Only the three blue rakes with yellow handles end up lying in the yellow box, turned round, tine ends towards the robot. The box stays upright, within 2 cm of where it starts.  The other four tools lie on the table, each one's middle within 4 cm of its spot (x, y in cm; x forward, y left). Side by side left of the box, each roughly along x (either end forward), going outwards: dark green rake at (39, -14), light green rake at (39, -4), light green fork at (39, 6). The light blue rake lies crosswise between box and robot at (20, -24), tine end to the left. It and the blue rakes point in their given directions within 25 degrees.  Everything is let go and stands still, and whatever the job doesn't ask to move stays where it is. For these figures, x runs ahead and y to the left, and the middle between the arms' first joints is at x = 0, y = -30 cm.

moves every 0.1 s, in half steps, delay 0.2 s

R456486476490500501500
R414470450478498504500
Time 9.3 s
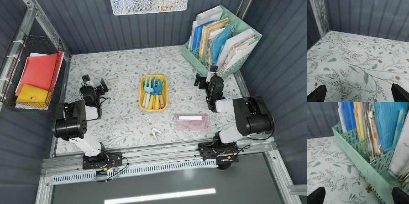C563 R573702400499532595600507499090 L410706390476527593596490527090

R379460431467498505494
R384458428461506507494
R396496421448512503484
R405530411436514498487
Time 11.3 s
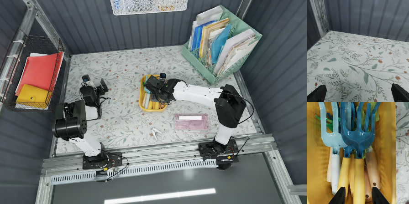C563 R504707365486590541598518496035 L410706390476527593596490527090

R506508501
R506508501
R504508500
R506508501
R506508501
R506508501
R506508501
R506508501
R504508500
R504506500
R504504498
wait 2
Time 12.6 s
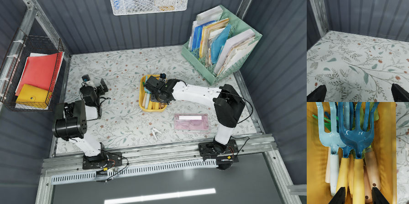C563 R504709366487590541598517495035 L410706390476527593596490527090

hold
hold
hold
hold
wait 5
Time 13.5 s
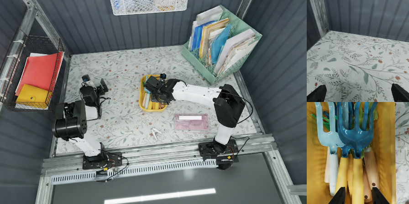C563 R505709365487591540599516494035 L410706390476527593596490527090

R497516508
R495532516500502500500
R492550525
R489560531
R487552531
R482540527504498504500
R480526522503496506500
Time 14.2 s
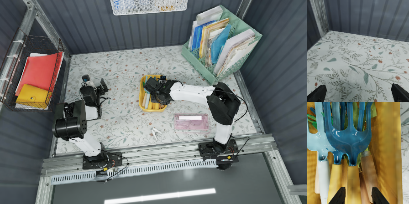C563 R505718368491591539599514491035 L410706390476527593596490527090

R484524519504496504500
R489516513
R489508509
R494506503
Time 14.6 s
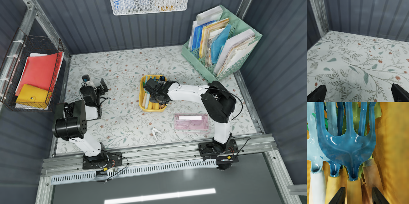C563 R504721371489591541598516491035 L410706390476527593596490527090

R496506504
R496506504
R496506502
R496506502
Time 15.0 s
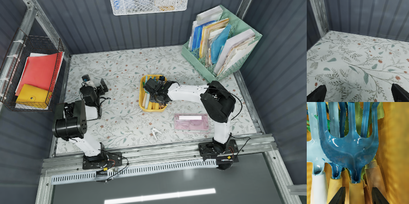C563 R503721371488590541598517491035 L410706390476527593596490527090

R496506502
R496506502
R496506502
R498504502
R498504500
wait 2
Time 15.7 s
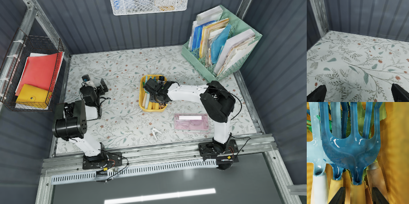C563 R503722372488590542598517493035 L410706390476527593596490527090

hold
R500502500498500500465
R500502498498500500465
R500502498498500500482
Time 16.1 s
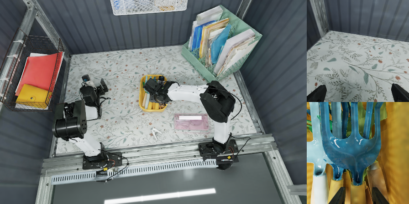C563 R503722372488590542598517493019 L410706390476527593596490527090

R500502498498500500482
R500502498498500500482
R500486498
R500468498
R498428498
R494388499
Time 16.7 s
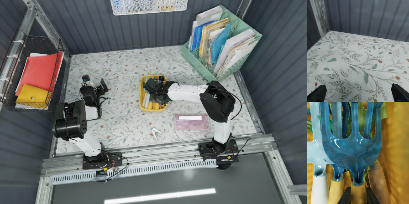C563 R503722372488590541598516493019 L410706390476527593596490527090

R494356501
R496340500
R529364511504476500490
R558396521506454495490
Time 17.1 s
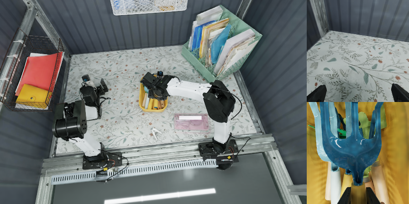C563 R500708373489591540599515493019 L410706390476527593596490527090

R593440538507426487490
R604466549510406483490
R598480553512388483490
R585478558515378487490
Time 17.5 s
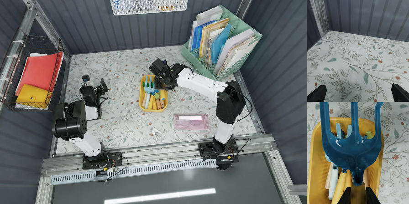C563 R515699380485592536598510516019 L410706390476527593596490527090

R575472559519370492490
R573472557521368494490
R571474556521366494490
R569480558519364492490
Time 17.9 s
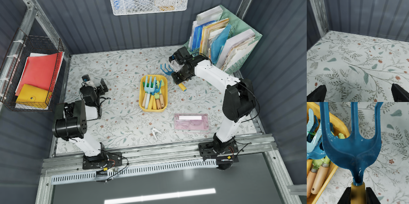C563 R534700391475593527578503562019 L410706390476527593596490527090

R568492550515364489490
R569500540513366489490
R543538514507390493490
R521572494502414496490
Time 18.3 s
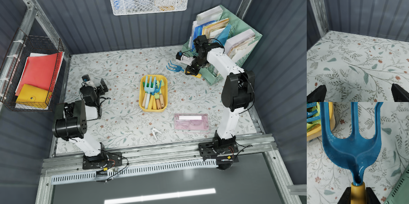C563 R550701405469594516531494595019 L410706390476527593596490527090

R498606478496434500490
R482622478496448502490
R483602490494466503490
R482570500492480503490
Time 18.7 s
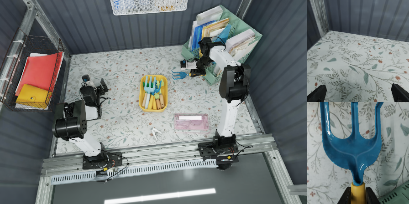C563 R555718404470595503495496600019 L410706390476527593596490527090

R481528508494488503490
R481506506494492503490
R486498499494496501514
R487494489492496501512
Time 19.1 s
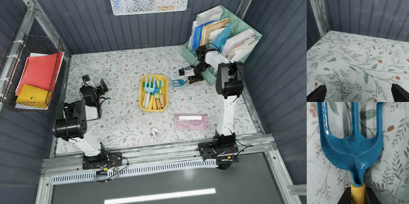C563 R555728405470595497488499599019 L410706390476527593596490527090

R489494487492498501510
R489492489494498501500
R489490489
R489490489
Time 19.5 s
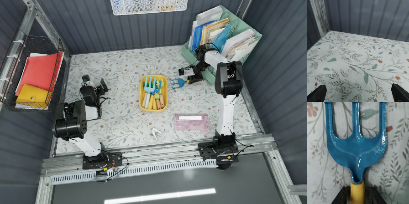C563 R555729405470595496487500599030 L410706390476527593596490527090

R489472489
R489456489
R495396492496522504500
R501342492495546506500
R471328469495572510500
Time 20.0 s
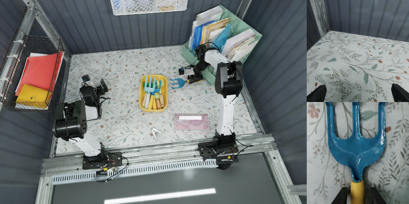C563 R554726406470595496488501599030 L410706390476527593596490527090

R440330449499590512500
R389378414497606514500
R346428396495616516500
R328462399495624516500
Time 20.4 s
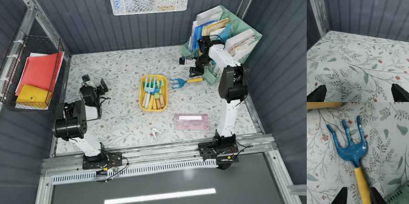C563 R548704400468594508524500597030 L410706390476527593596490527090

R331468415501634516500
R338462428506644519500
R334456423508652519500
R331454417510656521500
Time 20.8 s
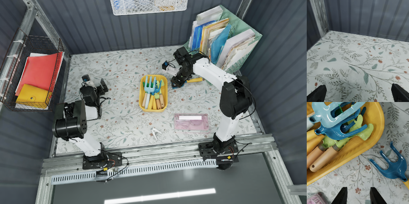C563 R521703381475595517565504576030 L410706390476527593596490527090

R327452413512660521500
R360492450510652519500
R404540476507640515500
R462554501505608508500
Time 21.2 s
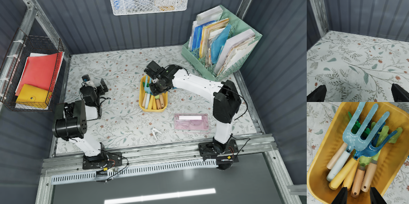C563 R494699368483593532595507531030 L410706390476527593596490527090

R502544518506572505500
R520502526510544505500
R512480521511526507500
R505480512510516505500
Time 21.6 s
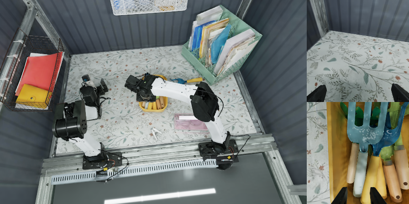C563 R489710367497593535599507491030 L410706390476527593596490527090

R503480508508510503500
R503480508508508503500
R503480506508506503500
R503482506508506503500
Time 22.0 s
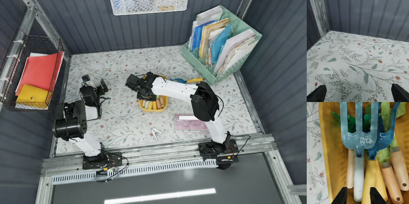C563 R489710368497593536599508488030 L410706390476527593596490527090

R503482506508506503500
R503482506506506501500
R503480506506504501500
R503480506506504501500
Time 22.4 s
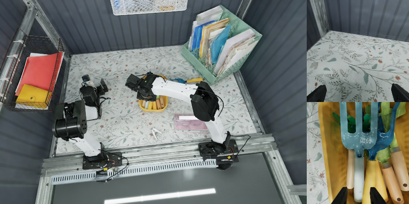C563 R489710368497593537599508487030 L410706390476527593596490527090

R503480506508504501500
R501480506506504501500
R504480504506504501500
R503480506506504501500
R502480504506504503500
R502480504506504501500
R504480504506504501500
R504480504506504501500
R503480506506504503500
R503480506506504503500
R504480504506504501500
R502480504506504501500
R502480504506504501500
R504480504506504501500
R499506514514508501500
R496532522522510500500
R497550532520510498500
R495554538516508499500
R491542537514506503500
R493530534512504503500
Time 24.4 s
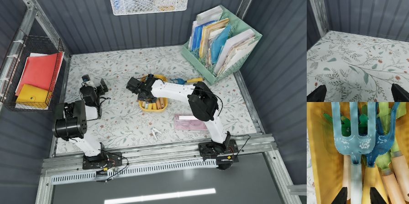C563 R489718371500591541599507485030 L410706390476527593596490527090

R499520530510504503500
R502518526506504499500
R505510516506502497500
R505504510504502496500
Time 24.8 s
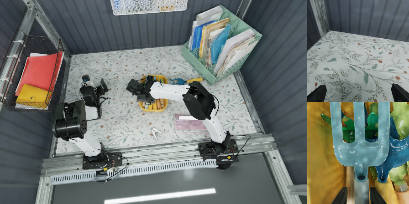C563 R488723374497590544598511484030 L410706390476527593596490527090

R505498508504500496500
R505498508504502496500
R505498506504502496500
R505498506504502496500
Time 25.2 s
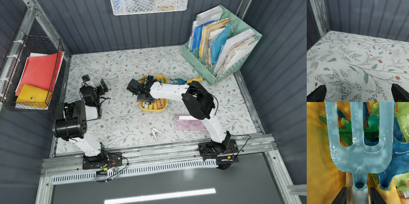C563 R488724375498590544598510484030 L410706390476527593596490527090

R505498506504502496500
R505498506504502496500
R505498506504502496500
R505498506504502496500
R505498506
R503498506
R504498504
R502498502
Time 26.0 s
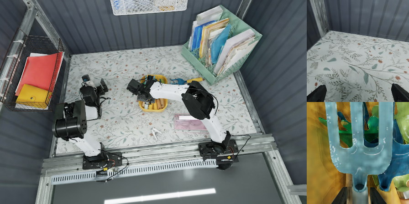C563 R488724375498589545598510484030 L410706390476527593596490527090

hold
hold
hold
hold
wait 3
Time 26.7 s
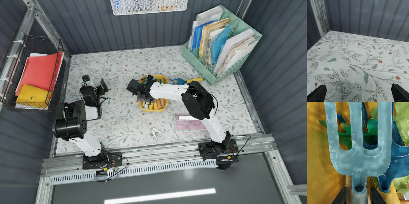C563 R488724376499589546598510484030 L410706390476527593596490527090

hold
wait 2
R498498500500500502470
R498498500500500502470
R498498500500500502482
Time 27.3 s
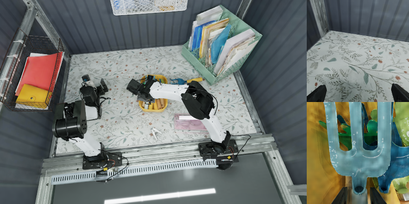C563 R489724376500589546598509483019 L410706390476527593596490527090

R498498500500500502482
R498498500500500502482
R498480500
R498464500
R500420500
R504384498
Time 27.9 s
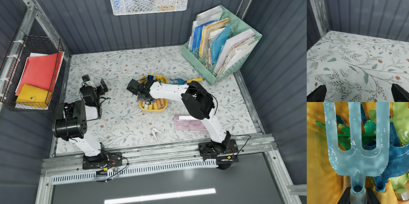C563 R489723376500589545598508483019 L410706390476527593596490527090

R510358497
R517342491
R523364470502476496490
R523392448505454490490
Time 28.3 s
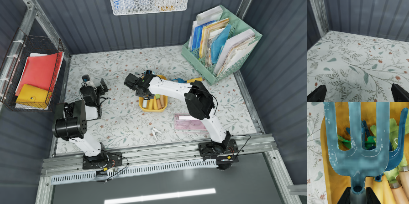C563 R487709377500589545598508483019 L410706390476527593596490527090

R521434424508426483490
R510466405510406477490
R495482397512392479490
R480482404514386483490
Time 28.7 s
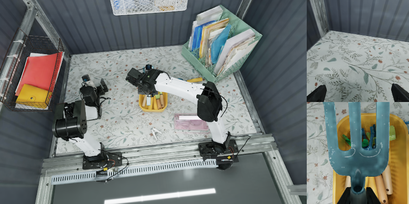C563 R493699368497589546600499510019 L410706390476527593596490527090

R474478409513384487490
R472474409513384489490
R470476403511382489490
R473480399511382489490
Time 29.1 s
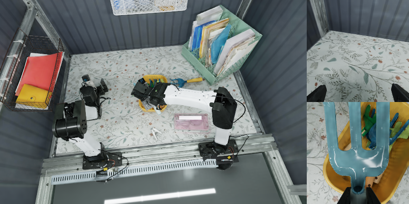C563 R494701353486589544579484559019 L410706390476527593596490527090

R474488403511382489490
R478496410509382487490
R479534438505412494490
R481570462500444500490
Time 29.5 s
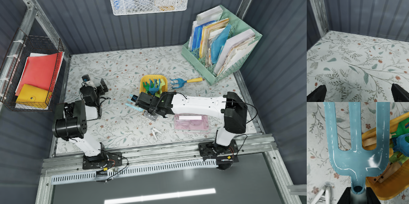C563 R493702340475590535533474591019 L410706390476527593596490527090

R483604484498468504490
R478618502495482508490
R471598508493488507490
R471568510492492505490
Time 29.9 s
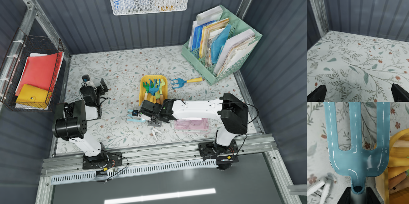C563 R495718336476593529511473596019 L410706390476527593596490527090

R465526505493492507490
R468506499491492507490
R472496496493492507514
R481496492493494507511
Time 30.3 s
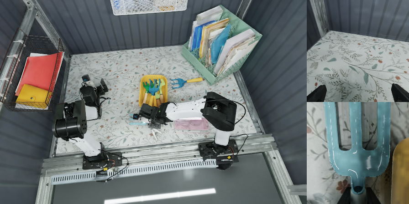C563 R494729339479594527510474596019 L410706390476527593596490527090

R487496489494494505509
R489498485492494505500
R489498485492494505500
R489498485492494505500
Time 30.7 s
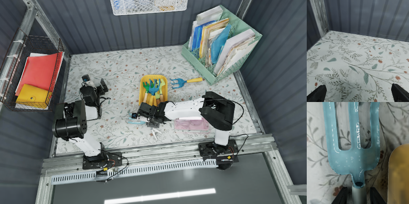C563 R493728340478594528509474596030 L410706390476527593596490527090

R490484481492494505500
R488468477492494505500
R494418473495512506500
R499372470497530508500
R502348478499550512500
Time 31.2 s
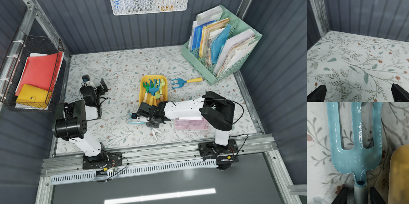C563 R493727339480595526509476597030 L410706390476527593596490527090

R510344495501566512500
R522394524501590506500
R526440542500606502500
R523482558500618500500
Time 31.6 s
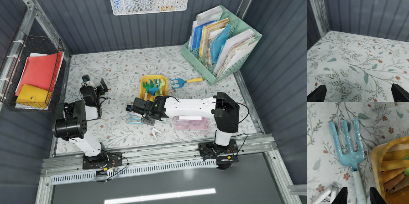C563 R488702338479592533536476590030 L410706390476527593596490527090

R522504570500624498500
R523502578502628500500
R521490584506630505500
R526492574509628511505
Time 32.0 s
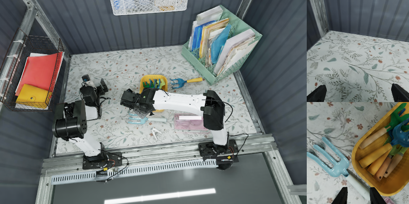C563 R485701349499592539579477557030 L410706390476527593596490527090

R531502565509628513505
R546532550504604502500
R550554545501582494500
R554554527497550488500
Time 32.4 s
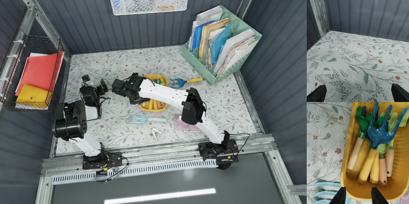C563 R483701363513592538599485501034 L410706390476527593596490527090

R541540514497528488500
R526516500499514492500
R517506493501508494500
R515506491499504494500
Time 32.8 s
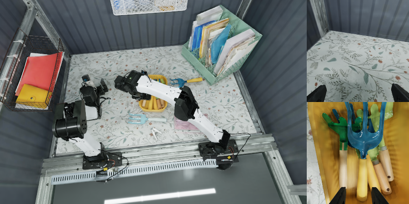C563 R489709368524591533596481481034 L410706390476527593596490527090

R513506491499502494500
R513504491499502494500
R511502493501502494500
R511502493
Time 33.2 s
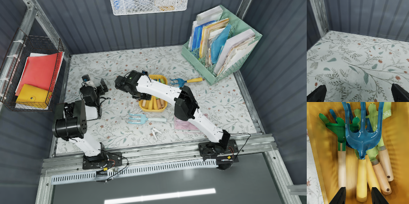C563 R489709368525591533596481480034 L410706390476527593596490527090

R511502493
R511502493499502494500
R511502493
R511502493
R511502493
R511502493
R509502493
R511502493
R511502493
R511502493
R511502493
R511502493
R509502493
R509502493
R508502495
R508502495
R506502495
R506502495
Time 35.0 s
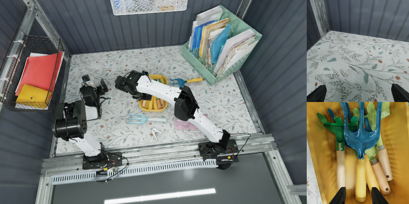C563 R490709368526591532596480480034 L410706390476527593596490527090

R512530503500496496494
R515556511500492496494
R518566520502492498500
R505542533507494509500
R497514540511496515500
R493510534509496515500
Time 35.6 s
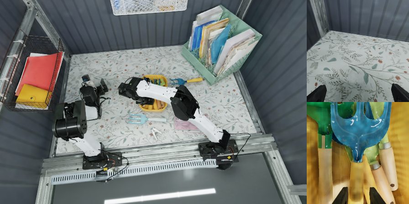C563 R495723368532590529594472483028 L410706390476527593596490527090

R496506524507496511500
R500510522505498508500
R504510518
R507508515
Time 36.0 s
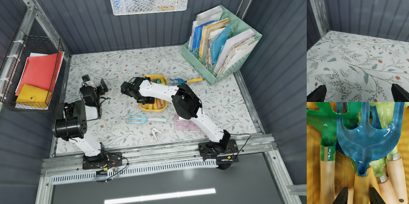C563 R494725370527591532596477484028 L410706390476527593596490527090

R507508513
R509506511
R509506511
R509506511
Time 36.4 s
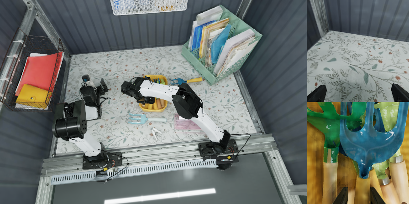C563 R493725371526591533596479485028 L410706390476527593596490527090

R509506511
R509506511
R509506511502502500472
R509506509500502500472
R505502506500500500482
R504502502500500500482
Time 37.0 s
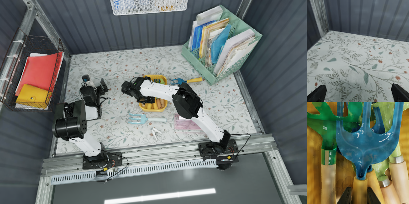C563 R494725372526591533596479483019 L410706390476527593596490527090

R504502502500500500482
R504486502
R504468502
R506432503
R506396501
R506372497
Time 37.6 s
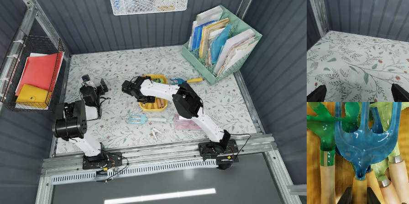C563 R494724373526591533596479482019 L410706390476527593596490527090

R513364491
R527376488500496498490 L545478490488504503500
R541396486500494496490 L588456480475506508500
R575438490493466487490 L627436473465510511500
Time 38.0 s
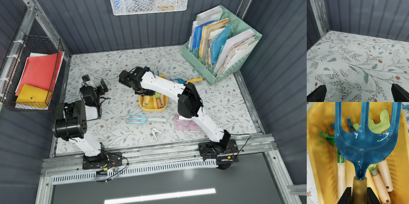C563 R491703375519591537597487481019 L410707390476529593596491528090

R592444502489438485490 L629440469459508514500
R603446517491416493490 L618492456438502519486
R585450534495404508490 L613538444422500523486
R575466537497396514490 L614558436413502527479
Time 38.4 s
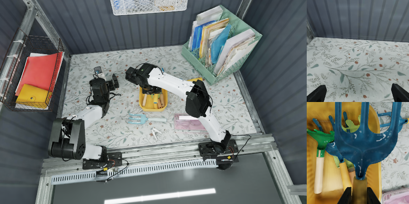C563 R508700374524592532596474502019 L436690389486536592599498516084

R563476538499390516490 L610560433413502529486
R555480537499386516490 L609562429413502531480
R553480537501384516490 L607558425415502533487
R553478535501382516490 L605550421417502535481
